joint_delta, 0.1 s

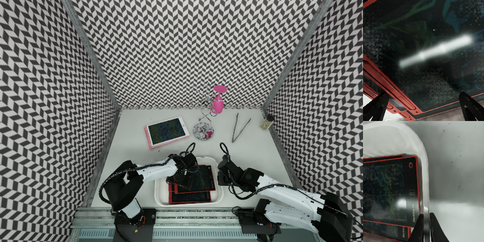R joints 50 63 35 -37 7 49, 172 -131 73, 36 23 -90, 4 -97 -23, 8. L joints -53 94 54 -49 5 -32, 152 80 35, -7 -7 -100, -36 -93 9, 91. Camera -108 69 910, 63 1 -78, 0 -100 -1

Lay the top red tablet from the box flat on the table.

R497503494487497497492 L494503513516507499501
